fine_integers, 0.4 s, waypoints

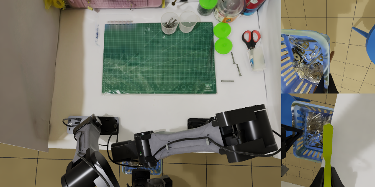R -78 23 26, -10 4 -99, 97 21 -9, 13. L -181 41 -69, 31 0 -95, -95 0 -31, 3. Camera -13 -8 844, 16 7 -98, 2 -100 -6
-7763,2270,2578,-19060,-23610,480,1278,-18061,4126,-6864,-20575,20486,-3225,342

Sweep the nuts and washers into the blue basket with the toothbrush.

-7946,1895,3424,-18784,-23686,744,0,-18062,4121,-6859,-20582,20476,-3220,0
